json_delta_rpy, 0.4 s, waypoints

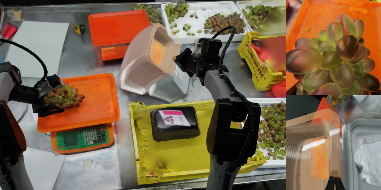R 610 -187 210, 71 47 -52, -15 -62 -77, 2. L 458 263 138, 22 -66 -71, -95 -33 1, 84. Camera 7 -1 878, 54 -6 -84, -4 -100 5

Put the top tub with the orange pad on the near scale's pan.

{"right": {"position": {"x": -10.7, "y": -29.5, "z": 53.0}, "rotation": {"roll": -0.3, "pitch": 0.0, "yaw": 0.4}, "grip": 0.00}, "left": {"position": {"x": -2.2, "y": 1.2, "z": 61.9}, "rotation": {"roll": 0.2, "pitch": -0.3, "yaw": 7.5}, "grip": 0.86}}
